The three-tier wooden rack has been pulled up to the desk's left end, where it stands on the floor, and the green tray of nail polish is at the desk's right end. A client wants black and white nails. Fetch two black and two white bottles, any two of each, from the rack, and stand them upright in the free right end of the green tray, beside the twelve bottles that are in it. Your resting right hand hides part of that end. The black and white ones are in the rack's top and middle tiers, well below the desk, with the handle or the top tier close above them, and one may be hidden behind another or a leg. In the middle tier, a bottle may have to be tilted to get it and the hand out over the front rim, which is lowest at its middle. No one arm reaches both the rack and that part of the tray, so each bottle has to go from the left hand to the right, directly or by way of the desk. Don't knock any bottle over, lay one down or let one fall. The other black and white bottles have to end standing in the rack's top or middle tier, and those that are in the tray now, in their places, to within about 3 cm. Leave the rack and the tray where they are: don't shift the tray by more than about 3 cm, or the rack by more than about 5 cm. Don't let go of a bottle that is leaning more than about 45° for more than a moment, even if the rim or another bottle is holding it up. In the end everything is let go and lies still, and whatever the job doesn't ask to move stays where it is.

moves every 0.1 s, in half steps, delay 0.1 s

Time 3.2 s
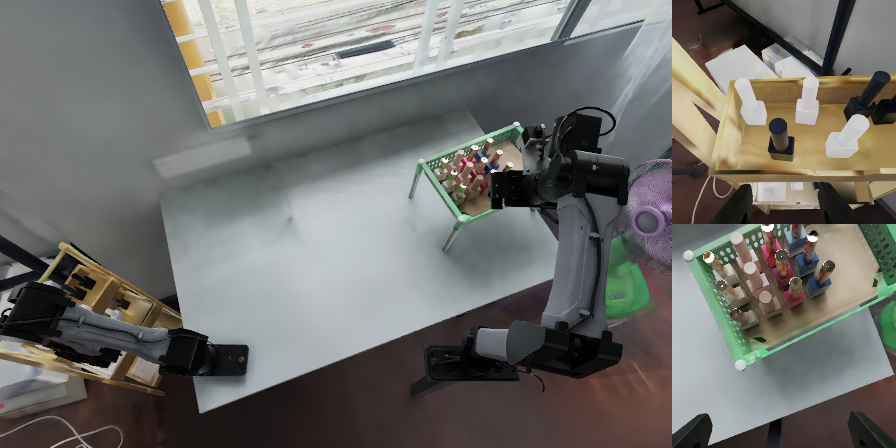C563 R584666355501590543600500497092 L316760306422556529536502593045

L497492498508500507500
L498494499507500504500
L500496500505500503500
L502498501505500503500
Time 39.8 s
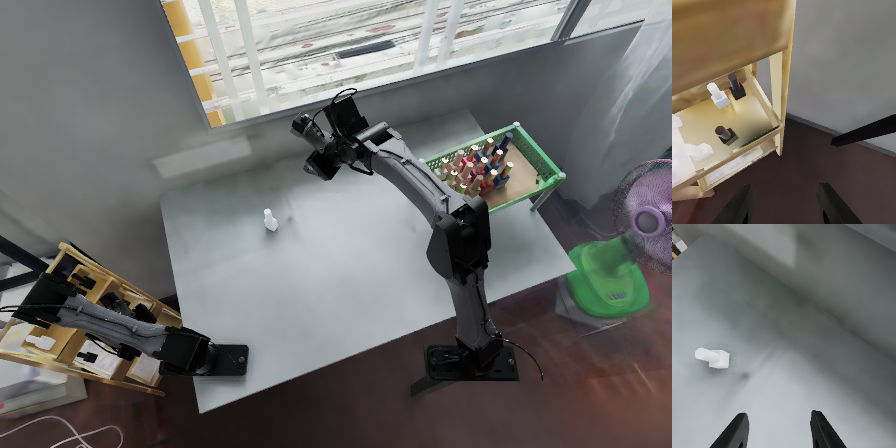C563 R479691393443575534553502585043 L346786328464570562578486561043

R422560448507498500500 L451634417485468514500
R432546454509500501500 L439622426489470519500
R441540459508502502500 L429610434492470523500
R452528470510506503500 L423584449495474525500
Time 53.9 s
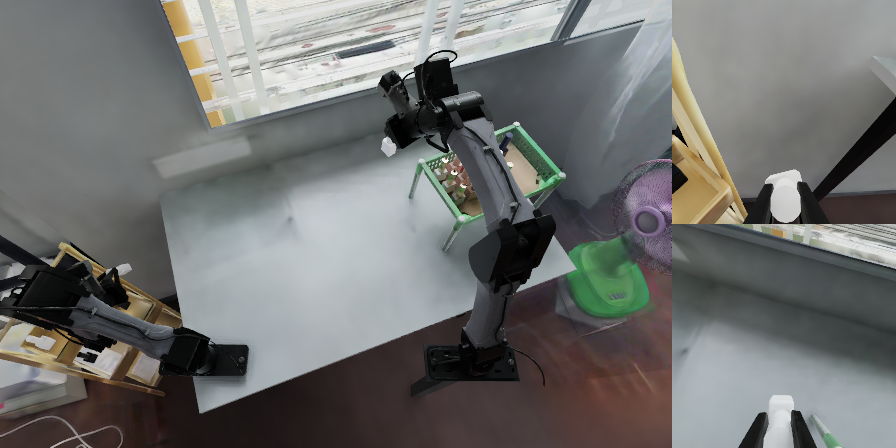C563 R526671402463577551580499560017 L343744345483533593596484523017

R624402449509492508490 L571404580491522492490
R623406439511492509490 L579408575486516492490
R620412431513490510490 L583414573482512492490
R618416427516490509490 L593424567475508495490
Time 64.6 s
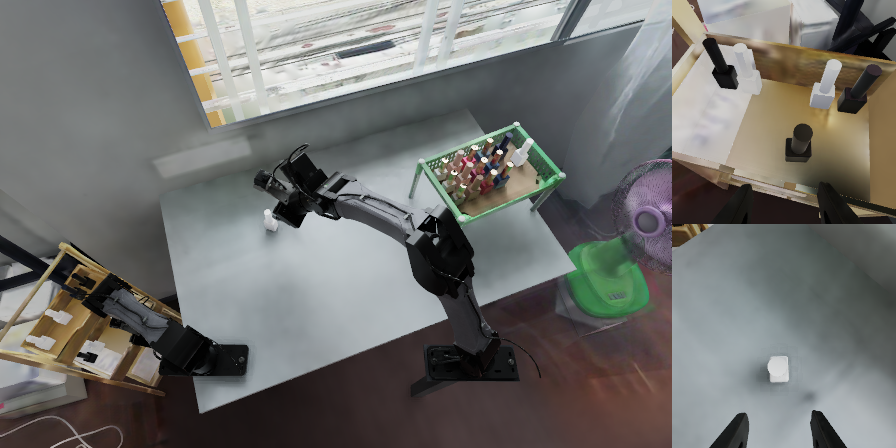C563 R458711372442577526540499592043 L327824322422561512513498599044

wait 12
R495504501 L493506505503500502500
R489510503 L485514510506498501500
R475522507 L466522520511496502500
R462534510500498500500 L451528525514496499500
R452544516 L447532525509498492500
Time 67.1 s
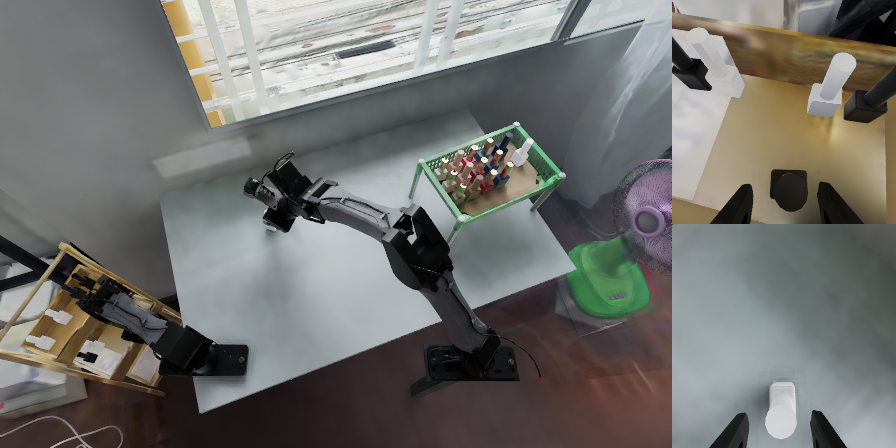C563 R451722374443579524538499592043 L317834327429570512515499599044

R481496510 L485488505497506494500
R482498508 L485488505497504494500
R482498508 L485488505497504494500
R485500505 L487488506
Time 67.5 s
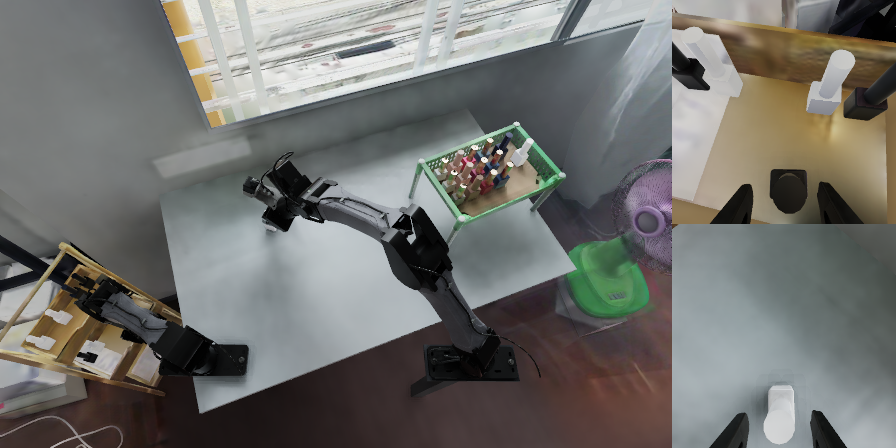C563 R450722375443578525539499592043 L317834327431571512516500599044

R490500501 L490488506
R495498501 L494492503
hold
hold
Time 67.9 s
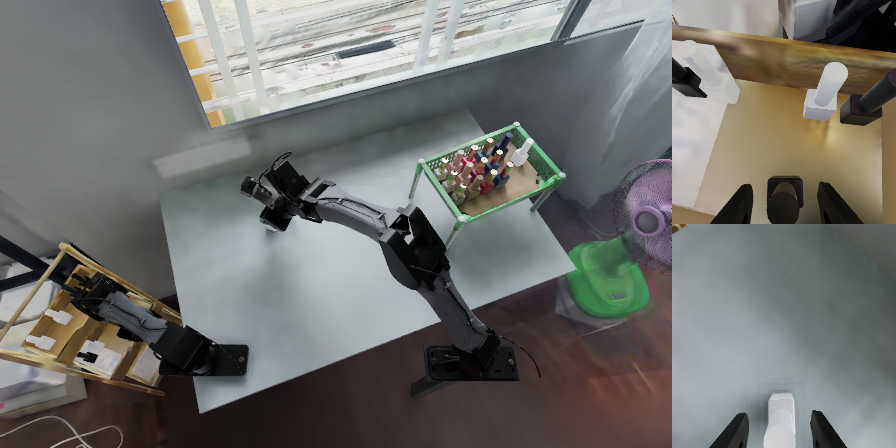C563 R448722375442577525539499592043 L315832328432572512518500598044

hold
hold
hold
hold
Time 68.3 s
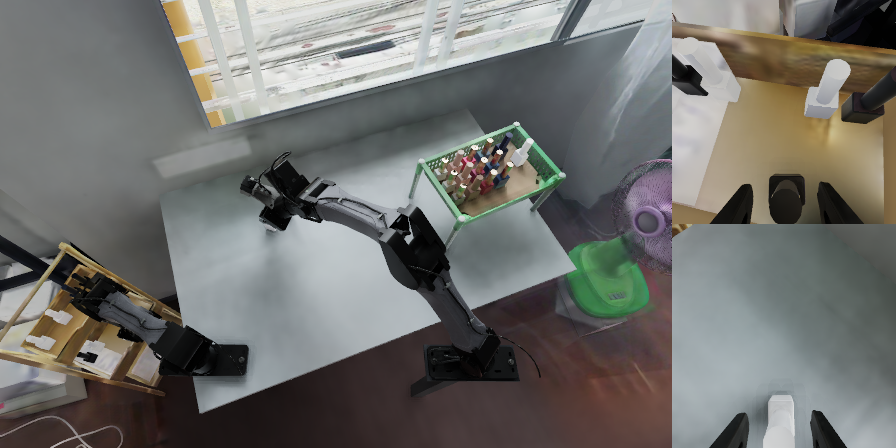C563 R448721375441577525539499592043 L316832327432573512518500598044

hold
R501502498500500500466 L499498502502500501465
R501502498500500500466 L499498502502500501465
R501502498500500500482 L498498503501500503483
R501502498500500500492 L496498502501500503493
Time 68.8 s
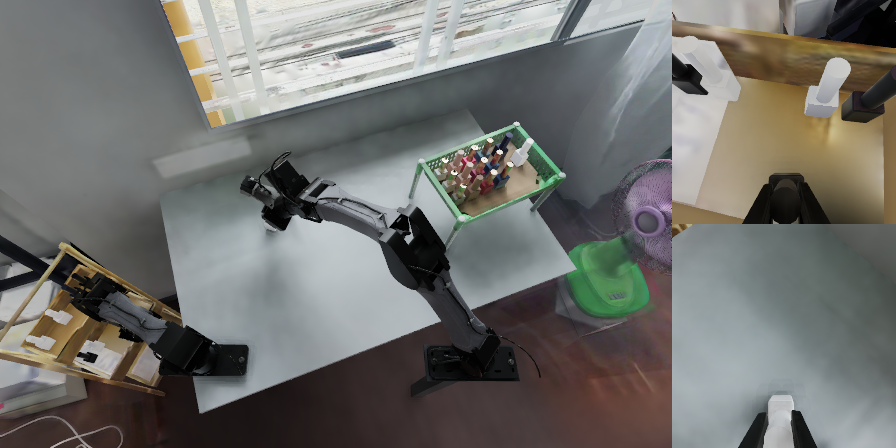C563 R448721375441577525539499592017 L316833327433573512518500598017

R501502498500500500493 L497498501501500503493
R501502498500500500493 L496498502502500501493
R501498498 L497494501502498508490
R501492498 L497490498501496514490
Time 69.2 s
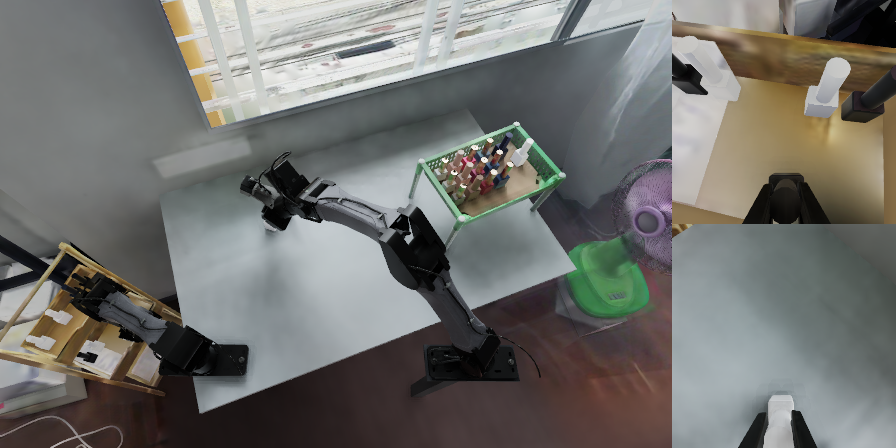C563 R448721375441577525539499592017 L316832327432573512518500598017

R503480499 L498482492499492525490
R505466499 L502480485499488534490
R511448502 L511482476496484539490
R515432502500502500490 L522488474493480540490
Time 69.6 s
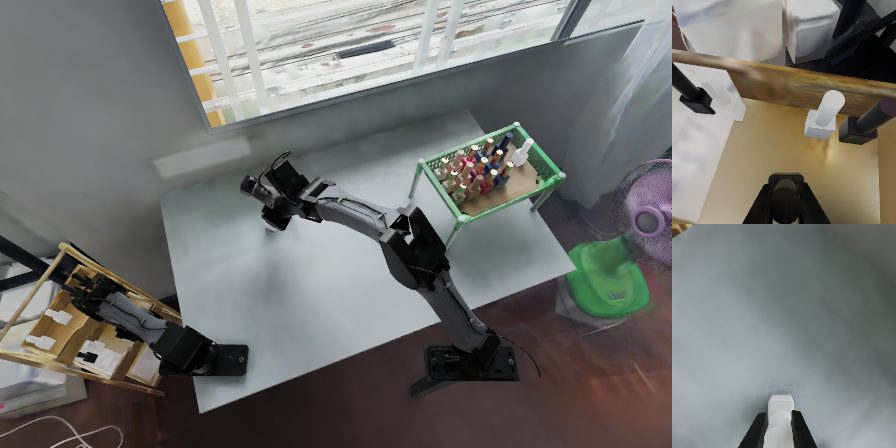C563 R448721375441577525539499592017 L313829328426566512515500599017

R524422502502504501490 L533488475490478541490
R531416502502506501490 L529478478491476543490
R539404504501508503490 L522466482491474543490
R545386510504510505490 L519458483493470544490
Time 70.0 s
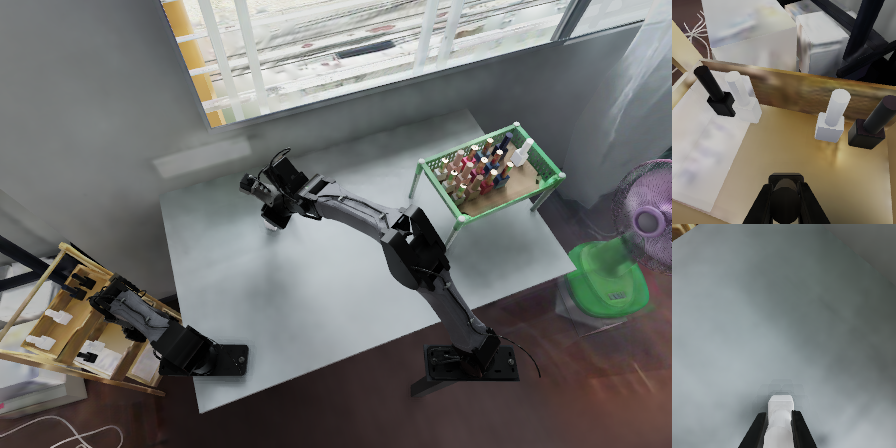C563 R448719375443578524539500592017 L316827326416553505508505600017

R551376516507510508490 L520450489492466542490
R555376518507512508490 L527448490492462537490
R557384514508512507490 L538450490492464530490
R561402507504512505490 L544450488495466525490
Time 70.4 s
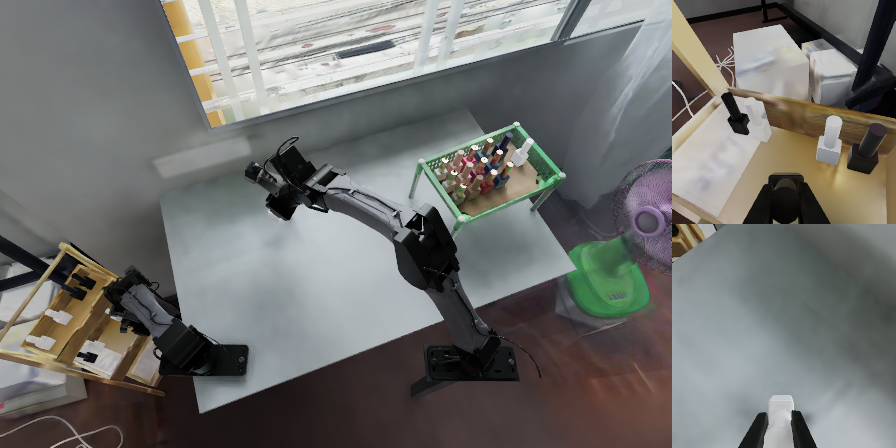C563 R453709377442577527542500591017 L318820328407536492496510599017

R564414505503512502490 L548446481497470517490
R569424505502512501490 L541438480499474513490
R572428507503512499490 L530428476500480507490
R575430506503514499490 L521426475501484503490
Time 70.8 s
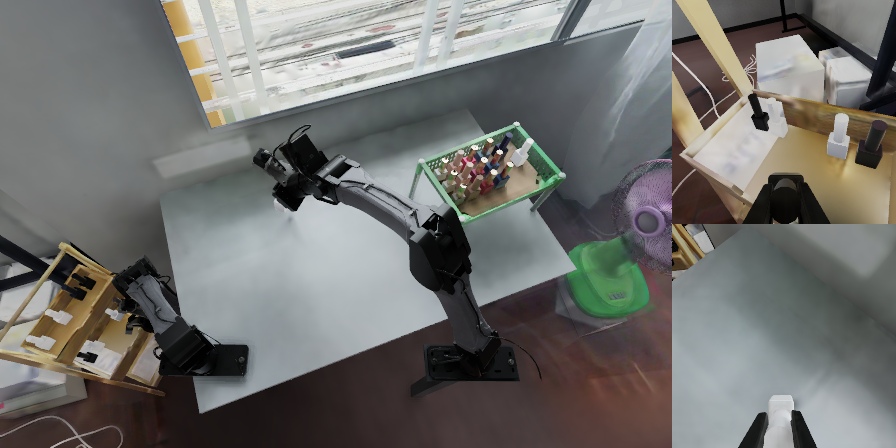C563 R458701379441575530546500589017 L326815326407532483488515598017

R568434502502512501490 L517436478502490501490
R558440499502510501490 L518452480500492500490
R549446498503508502490 L518470480499494497490
R544454495503506499490 L517478482
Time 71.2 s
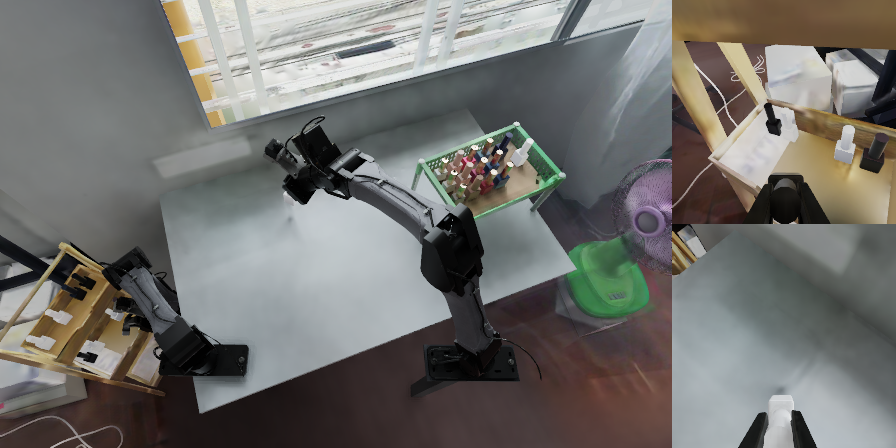C563 R465696381442574534550500587017 L329805323408534480485516598017

R540458495503506499490 L513480489501498498490
R537454496503506499490 L512484495501500498490
R537452496504506500490 L514484496499500497490
R540450495504506500490 L514484499501502498490
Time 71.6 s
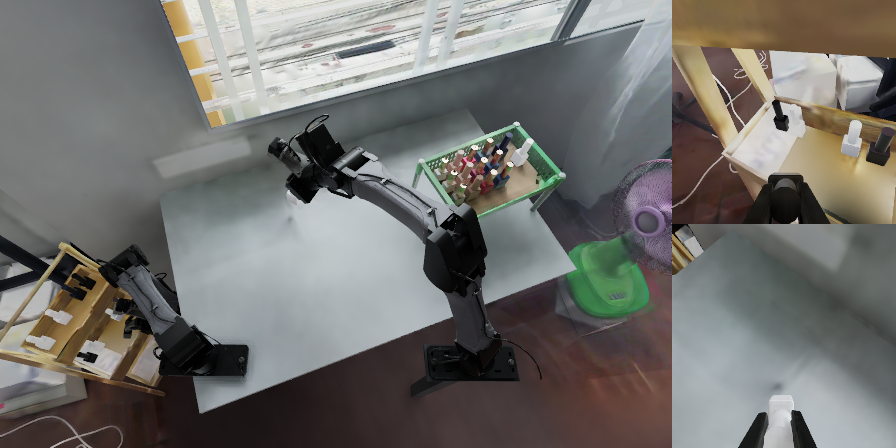C563 R467695381443575534551500586017 L331803321409537479485518597017

R539450497503506502490 L510486499
R535454495504506500490 L509490501
R531458495504506500490 L505492503
R530462492 L501492505
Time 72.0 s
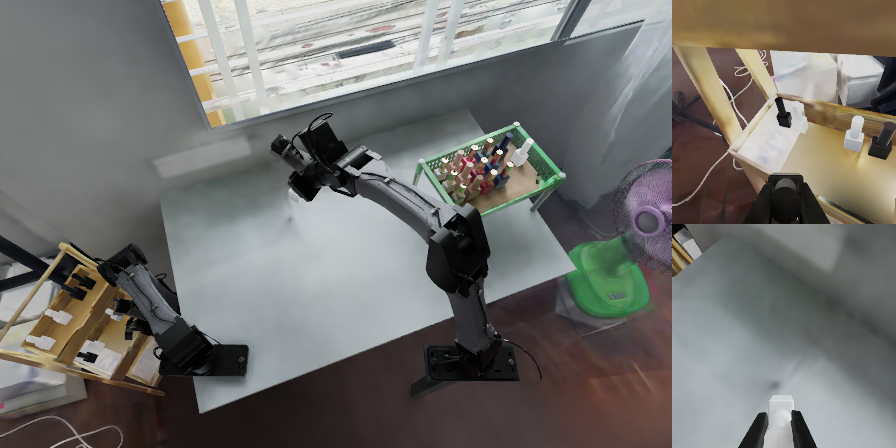C563 R468694382443574535552500585017 L333802320410538480486519597017

R527462493 L501492505
R527458493 L501492505
R524458495 L501492505
R517470498 L501494503
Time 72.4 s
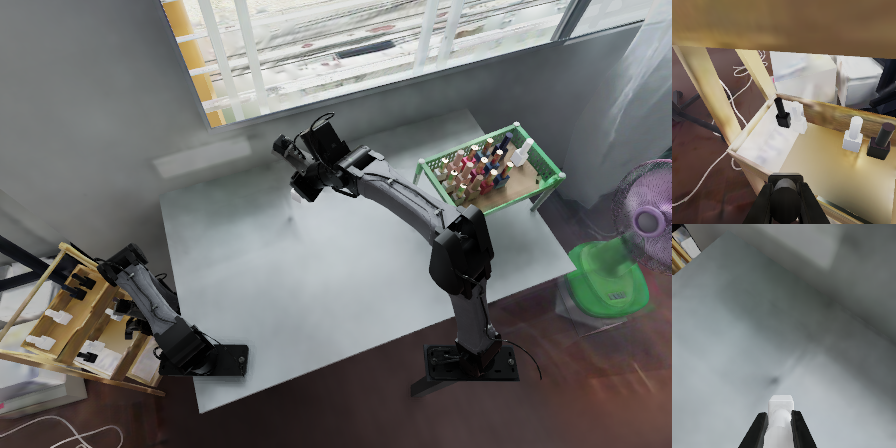C563 R470691381443574536553499585017 L333802320410538480486518597017

R509492501 L500494500
R504512500 L499496497
R501518498495500497490 L499498497
R500516500
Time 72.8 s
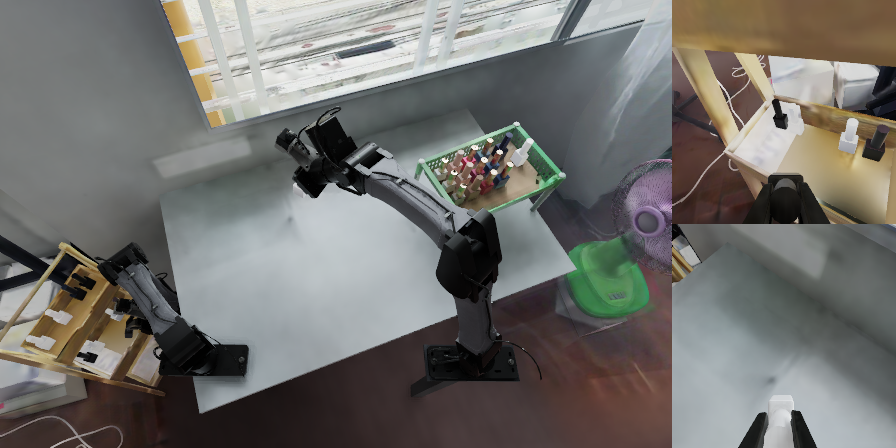C563 R472687381443573538554498584017 L333801321409538481487517598017

R497512501
R496510502
R496510502
R496510502
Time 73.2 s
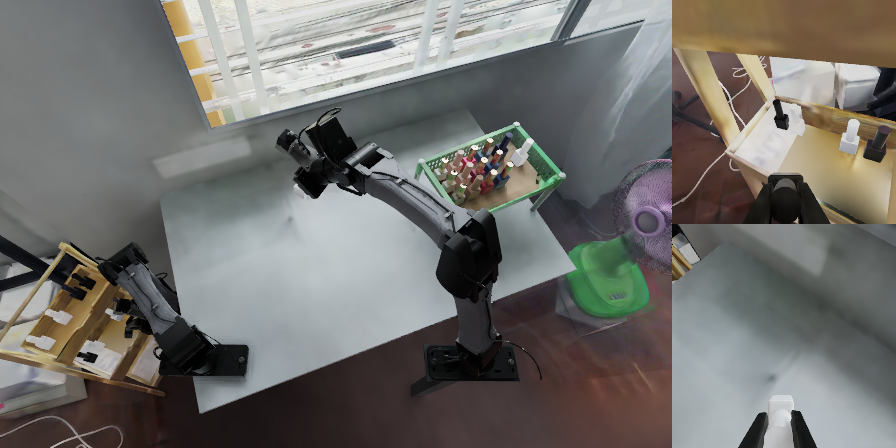C563 R472687381443573538554498584017 L333801320409537480486517598017

R496510502
R495510501
R495510501
R495508501
R496504500
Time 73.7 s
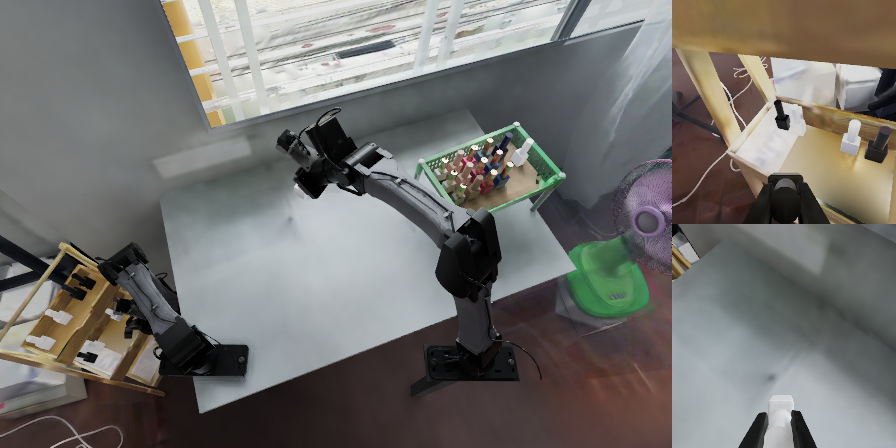C563 R472688381444574537554499584017 L333801320409537480486517597017

hold
R498494499
R498494499
R498494499
R497494498
R507494504 L496496491501498494490
R516494509500502500490 L491492483505494491490
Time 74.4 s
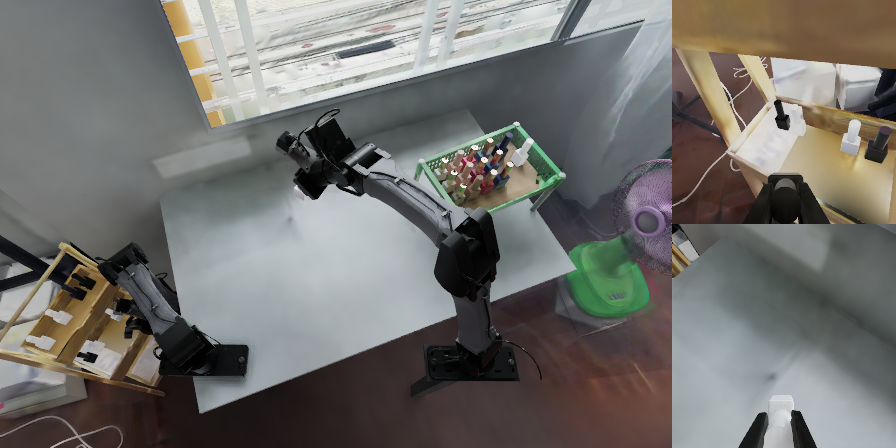C563 R472689381444574537554499584017 L333801320409537480486517597017

R539484525500506500490 L483478469509490480490
R561474535501510498490 L479472456514486467490
R590460547501512498490 L484460459517490454490
R609440551504512500490 L493458475520496445490
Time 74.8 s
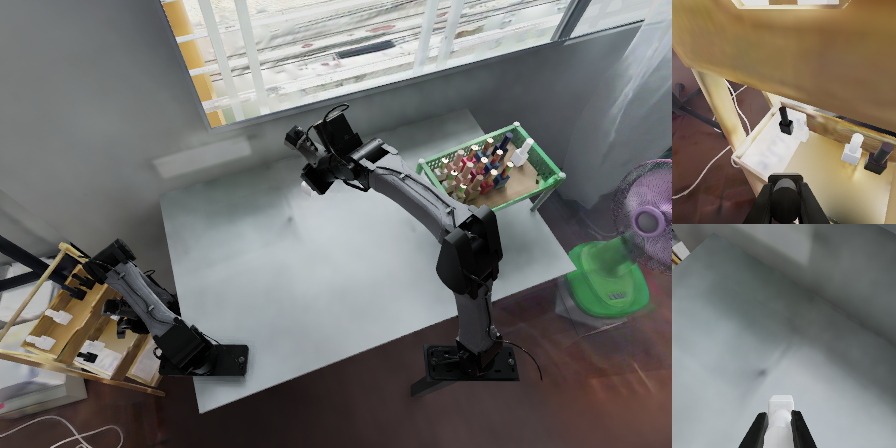C563 R478690385446575538558501581017 L328793317413543477481513597017

R622420549508510502490 L515452513517512443490
R629406540510508503490 L535452539513522441490
R630392526511506504490 L556444560509534445490
R631384517515504506490 L570438570502540448490
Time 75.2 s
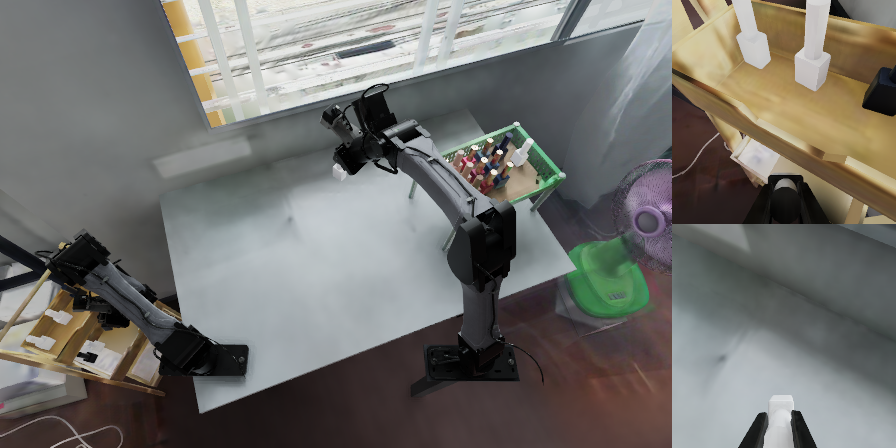C563 R499687397451577542567502574017 L325776321421559485485505599017

R629388508515502506490 L580430585501546459490
R632396500513502505490 L584424594496550467490
R632404495513500505490 L587424589493552475490
R632410488511500504490 L587422582490552481490
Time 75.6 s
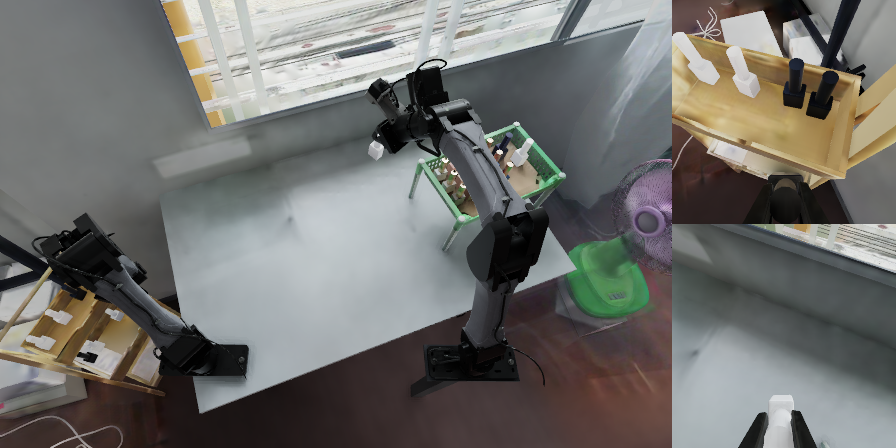C563 R522675404453574548573502568017 L331757338425566505507500600017

R631414481513498505490 L586420579489554487490
R630416475514498504490 L586418579489554491490
R629422468514496504490 L587416578490556494490
R627424464514496504490 L587412578489558496490
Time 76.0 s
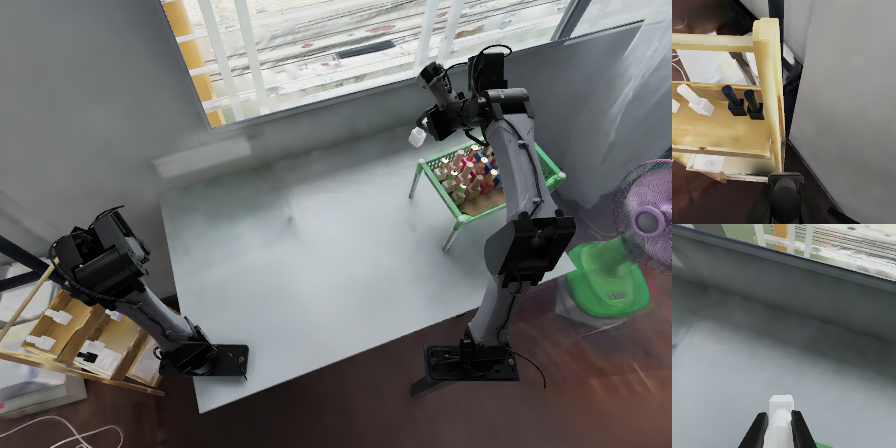C563 R547668407454571554578503562017 L342737353428565525532499595017

R625436459514496504490 L593406579490562497490
R623450455512496503490 L599398580492566498490
R621472454508494502490 L618410572490572497490
R618478455508494502490 L635424562489576496490
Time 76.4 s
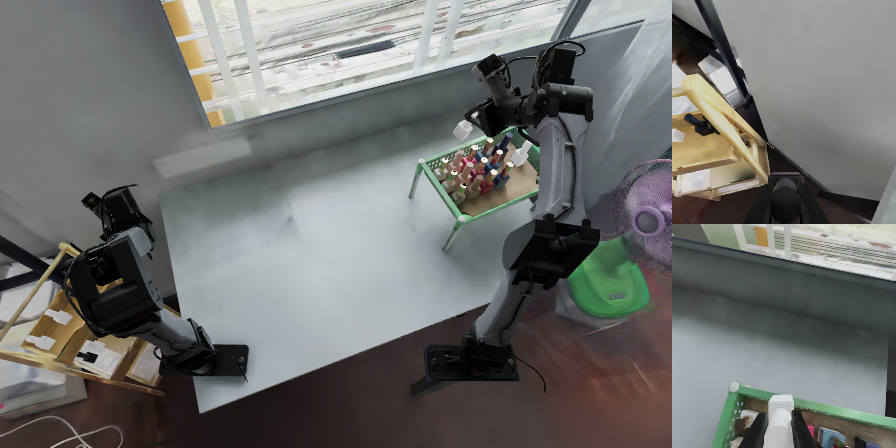C563 R573662405457568560582502557017 L355719366435562544557501582017

R617496457506494501490 L653452551485580494490
R615522460501496503490 L663468545483580493490
R612538458498498503490 L668484541482582492490
R610538457498500503490 L670490538484582491490
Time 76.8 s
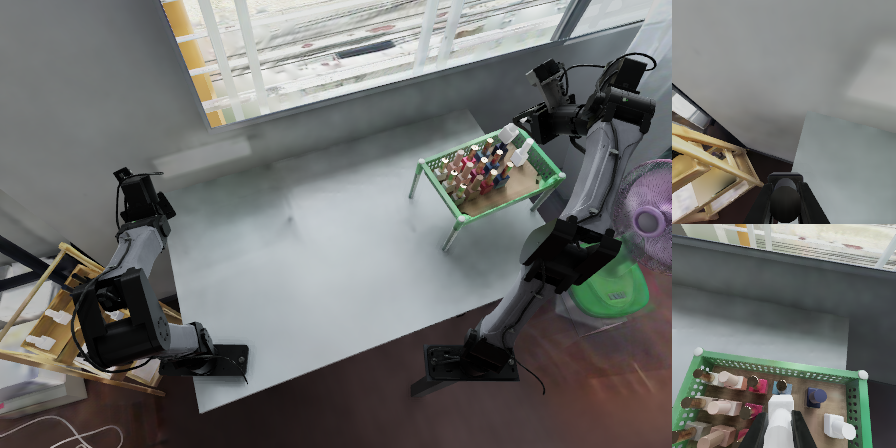C563 R597661399461565565585500552017 L378709374455564562583504555017

R583520460499506502490 L671496531486582492490
R558506467499510502490 L674500526491582492490
R512508484497512501490 L674500519492584493490
R478520494496514500490 L675500513493582492490
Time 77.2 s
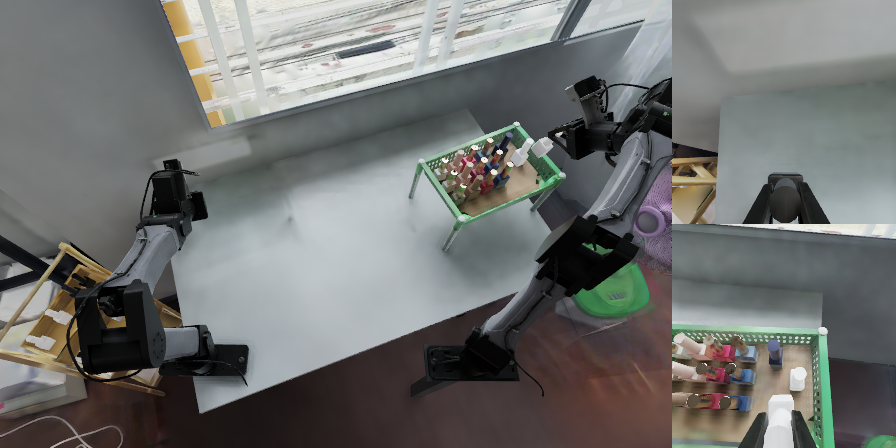C563 R615665394467566567590501544017 L404710379482569570598506519017

R464542502493512496490 L666502503496580491490
R463542509495510488490 L662504496496576491490
R476540514500506484490 L645512493496570491490
R489546512498506483490 L633522489496564491490
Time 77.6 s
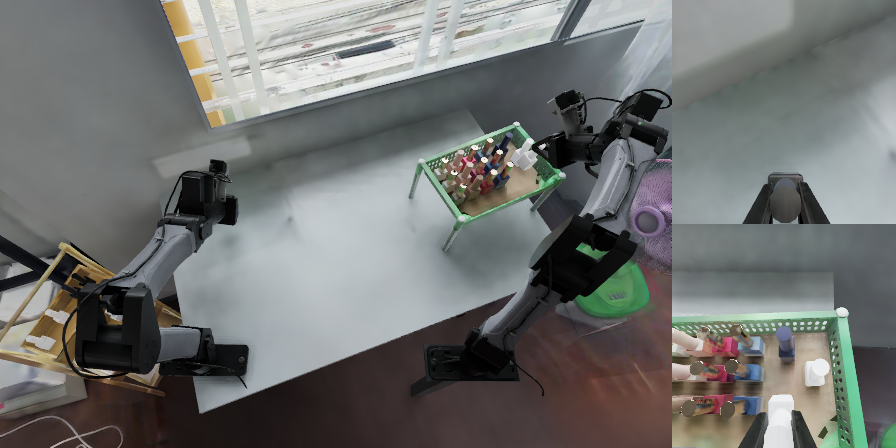C563 R610677394468571562591506540017 L428711379509571570598504483017

R498544508499504486490 L613536489495554493490
R500536504499504486490 L597542491496548491490
R499524502503502488490 L575546494498538492490
R497516501503500488490 L559550494498530492490
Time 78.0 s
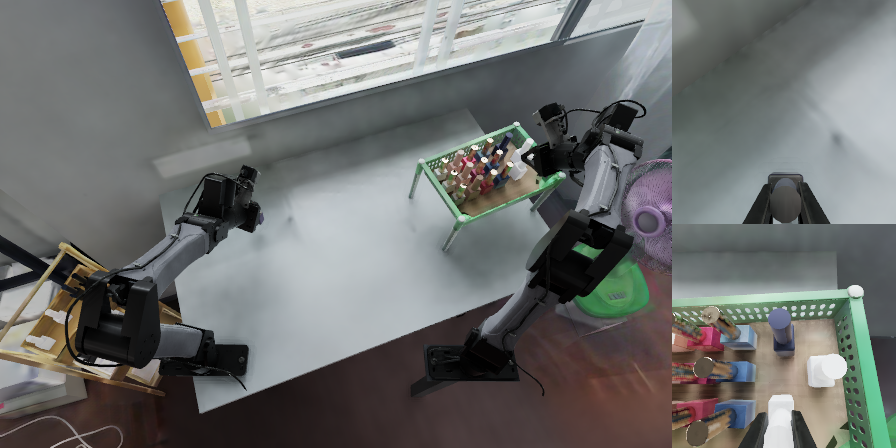C563 R609687395471575559592505538017 L442714377524573564592503462017

R496508500503500490490 L544544495501524491490
R493506496501500491490 L538538499501520491490
R492510493500500493490 L530526501502516492490
R492512491497500494490 L528520504502514492490
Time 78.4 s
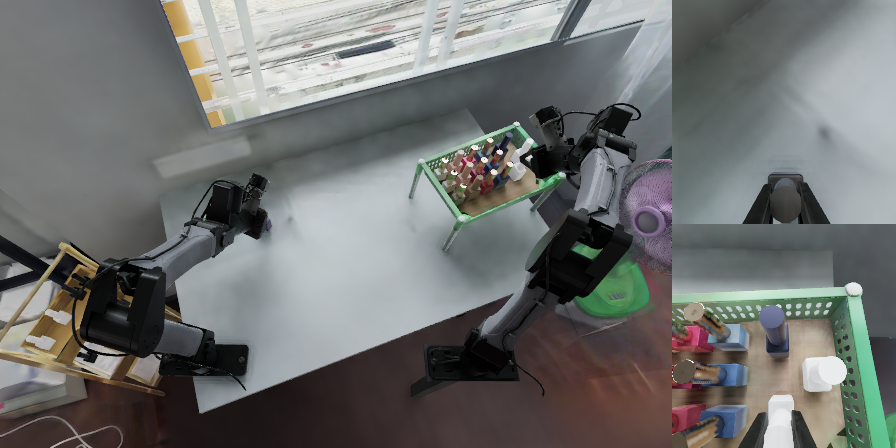C563 R610690397473575561593502538017 L447721376529573561589502455017

R492512491496500495490 L524516502501514491490
R492512491494500494490 L522514501500514493490
R491512488494500494490 L522514499498512492490
R491512488494500494490 L520514498498512492490
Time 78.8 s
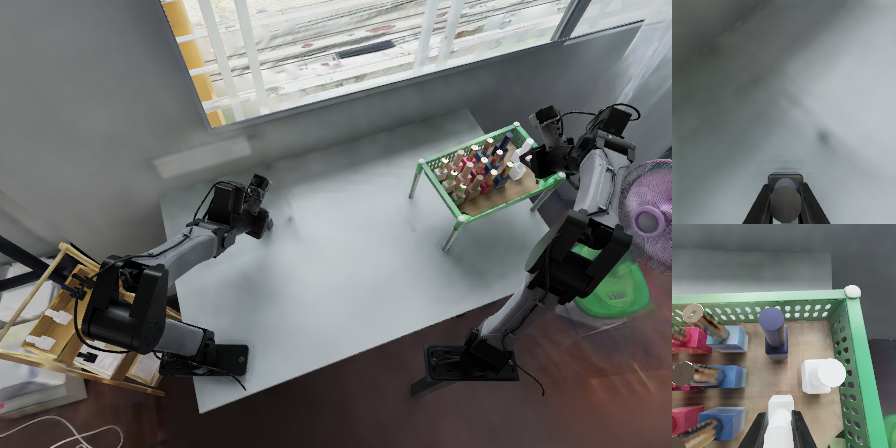C563 R610690397474574561592501538017 L448721376530572562589503454017

R491512488493500496490 L521516496497512494490
R494512487493500496490 L519516495497512494490
R494512487494500499490 L516514496497510494490
R495512488493500500490 L514506496499508495490
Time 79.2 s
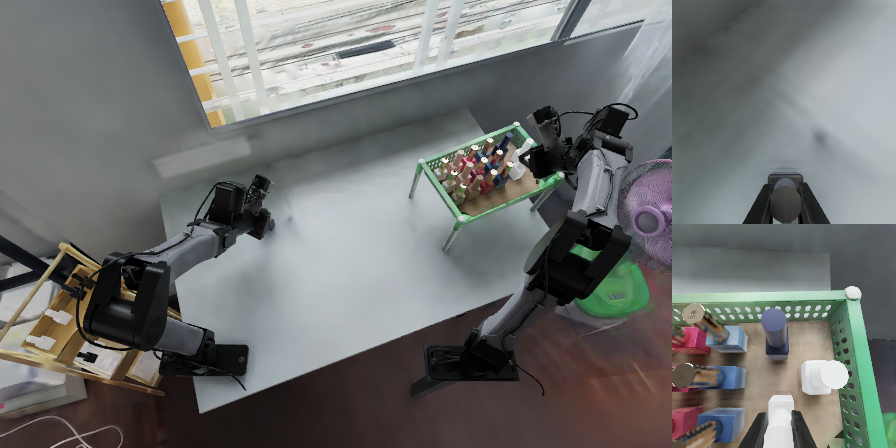C563 R609690397476575562592499538017 L449722376532572561588502452017

R495512488492500502490 L507506495498504496490
R496510491495500501490 L503506495
R498510492495500501490 L499506495
R498510492495500501490 L498506496
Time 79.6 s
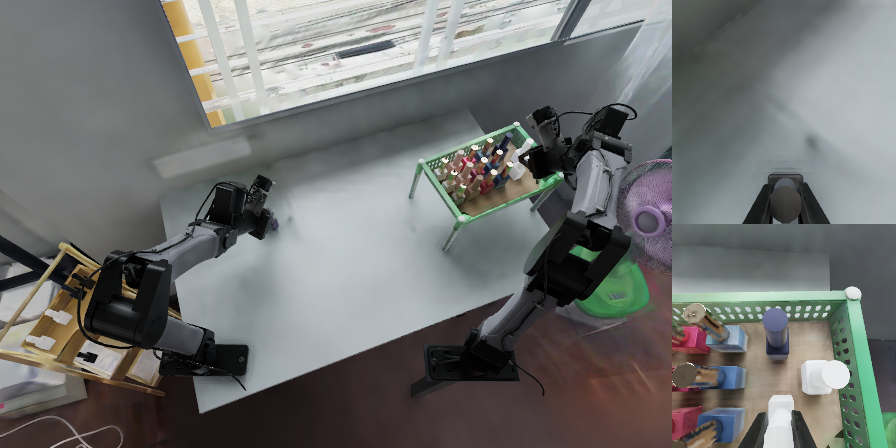C563 R609690397476575562592498538017 L451722377536571561586500449017

R498510492494500503490 L498506496
R498508492494500503490 L498506496
R498508492495500501490 L498506496
R498508492495500501490 L498506496
R498508492494500503490 L498506496
R498508492494500503490 L498506496
R498508492 L498506496
R498508492 L498506496
R498508492 L498506496
R498508492 L498506496
R498508492 L498506496
R498508492 L498506496
R498508492 L498506496
R498508492495500501519 L498504496497500501528
R498508492495500501519 L498504496497500501528
R496506495496500502513 L498502499497500501519
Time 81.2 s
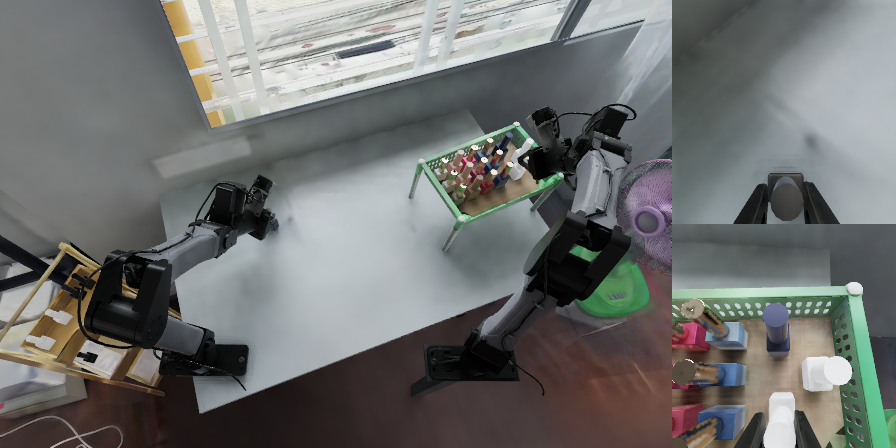C563 R609692395476577559593500537027 L451724376536572559586499449034

R503488515509498501500 L501488505
R505482524514498499500 L503482511505500499500
R505480524514498499500 L503482511507500500500
R507470525518498497500 L504478514508500498500
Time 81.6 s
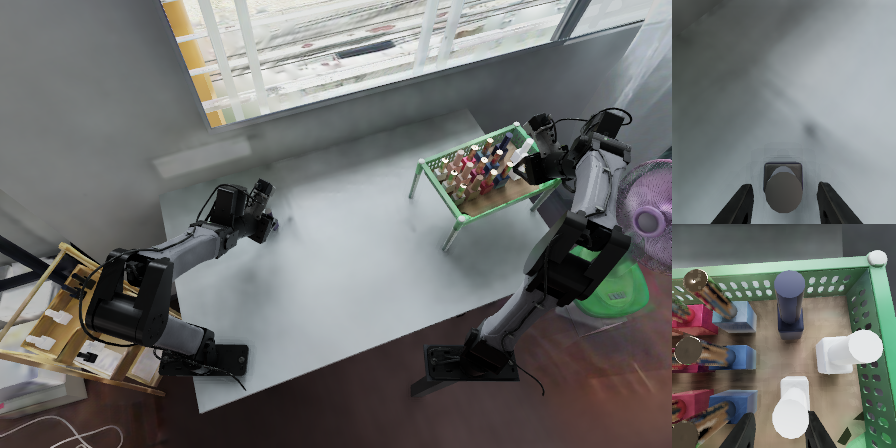C563 R608694392476580555593503537034 L450726374536574557586498449043

R508460526519498495500 L504474514509500496500
R502440520518496497500 L502468513509500496500
R496418514517496498500 L501464510508500498500
R469394517518490501500 L499456506508498498500
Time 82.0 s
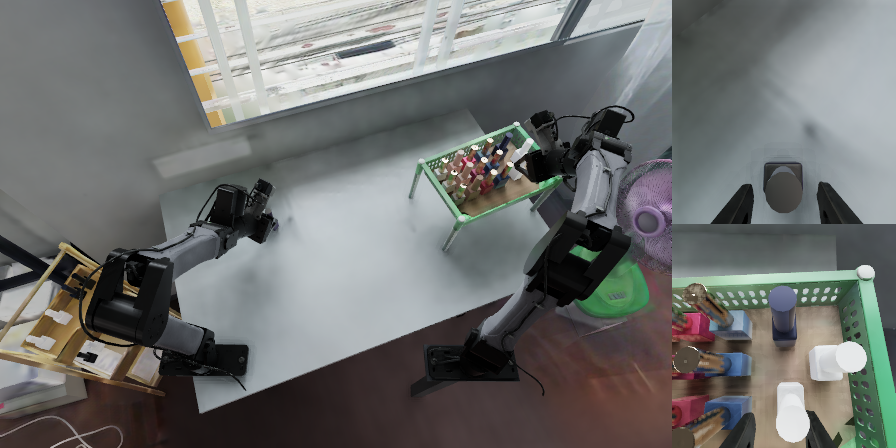C563 R609692394476578557593501537034 L450726374536574557586498449043

R443388515515486506500 L495448504508498498500
R397404522512480511500 L486438504511494497500
R366424529510476515500 L480432502508492498500
R345460529503476515500 L467430502508488498500
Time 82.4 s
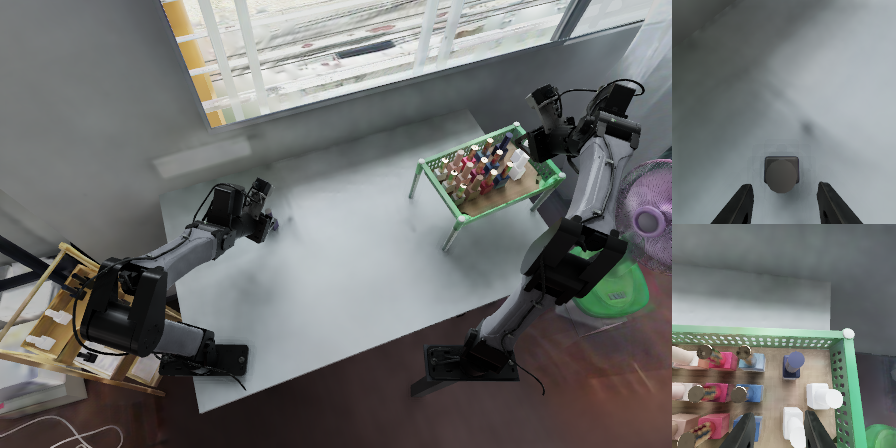C563 R603675399475572564590494542034 L450722373536573558586499449043

R339476527499476513500 L456430500505482499500
R342492522496480507509 L444434498505478499500
R347504521496484502509 L437436494504474500500
R355518516495488497505 L427438495504470500500
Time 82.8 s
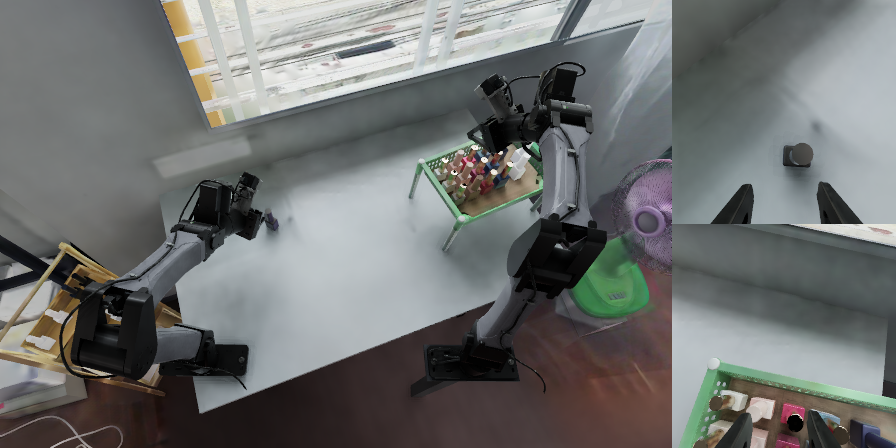C563 R572673403458571556580500560040 L444713372532572562589499455043

R362532515492492493500 L420440495504466500500
R366548508492494491500 L413442499503464502500
R367556507492496491500 L409446498503462502500
R367558502495496493500 L407448497503460502500
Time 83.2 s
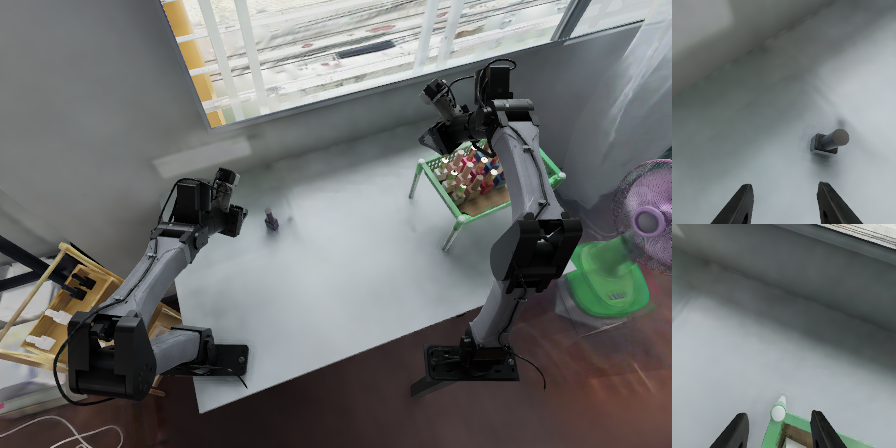C563 R545678402453575547572501570043 L432707370523571566595498469043

R367552502500496493500 L405450496503460502500
R367550495501496494500 L407452497505462503500
R365546494505496496500 L408452500505462503500
R365546487505496499500 L412456500505464503500
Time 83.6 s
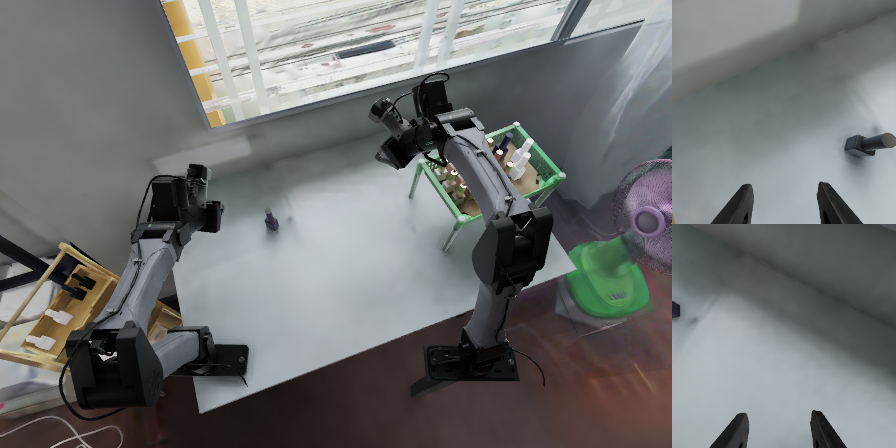C563 R523686398452579539565502576043 L420703370512572569599498485043

R365548482505496499500 L414456501508464502500
R366548476506494501500 L421458501507468504500
R366548472506494501500 L426460501507470504500
R369548466508494502500 L434460503507472504500
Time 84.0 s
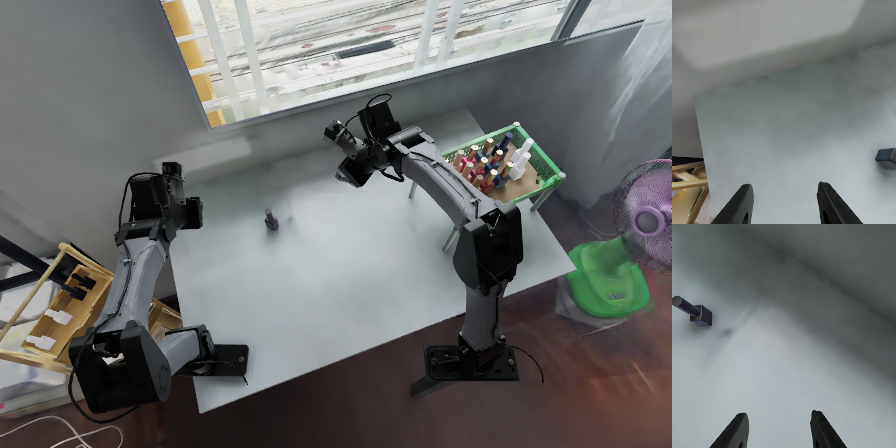C563 R499694390450580533557501582043 L408700369501572569600498502043

R370546462509494505500 L435464504507474504500
R379544462509496505500 L442470504505476503500
R386540465509500505500 L447474504504478505500
R406534476509504508500 L454476504504482505500
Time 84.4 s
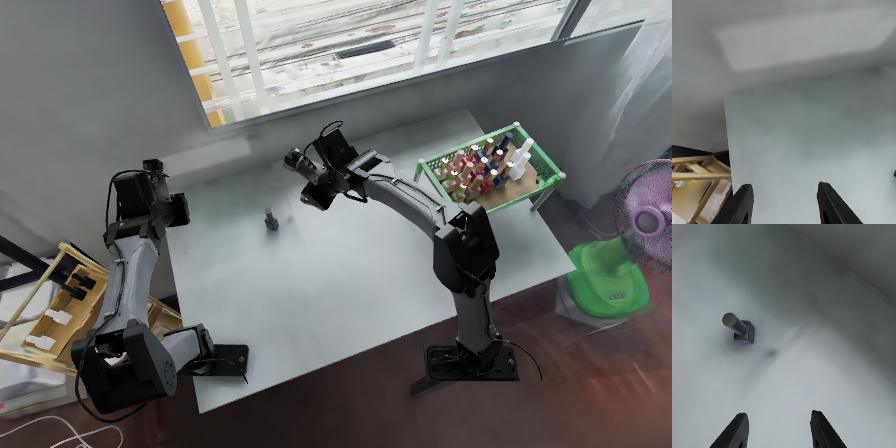C563 R474704377447580527547501589043 L399697369492571570599498514043

R420526482509506508500 L459476504504484505500
R439518493509510508500 L463476504504486505500
R452514500508510507500 L468476507504488505500
R465508508508512507500 L474478506504488505500
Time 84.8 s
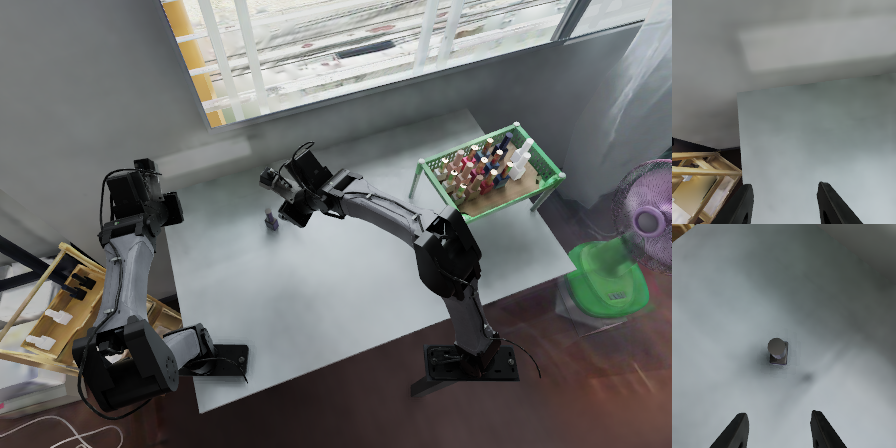C563 R463709371445580526544501590043 L395697368488571570598498518043

R477506512506510506500 L474480506505490503500
R486500517507510504500 L476480505505490503500
R490498517507510504500 L479480504505492503500
R492498518507508504500 L484480507504494505500
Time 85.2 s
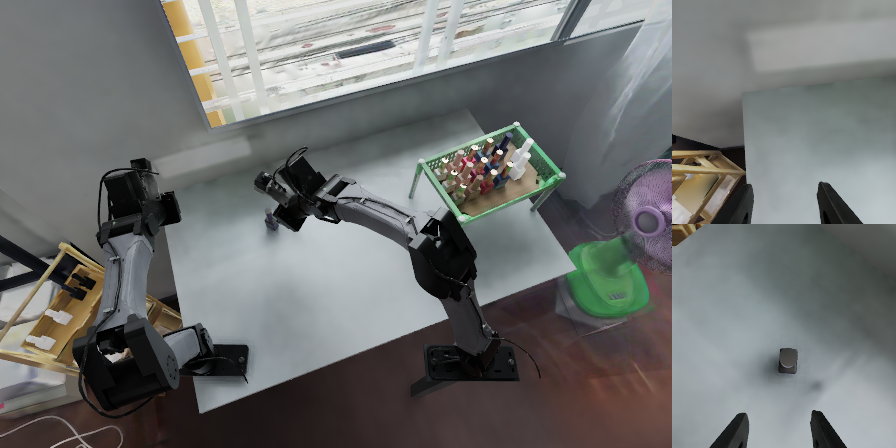C563 R459710369445579527545500589043 L393696368487571569598498520043

R490498517507508504500 L484480507504494505500
R491500516507508504500 L484480507504494505500
R493500517505508503500 L485482505505494503500
R493500512505506503500 L489488503503494502500
